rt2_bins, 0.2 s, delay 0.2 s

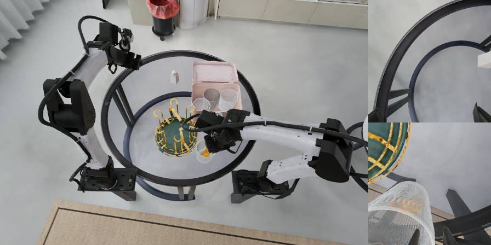R 124 -113 92, 16 4 -99, 31 -95 1, 22. L 488 256 185, 61 -19 -77, -29 -96 0, 91. Camera -182 8 833, 49 0 -87, 2 -100 1

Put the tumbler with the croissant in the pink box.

0 128 128 128 129 128 129 255 131 106 122 128 130 124 116
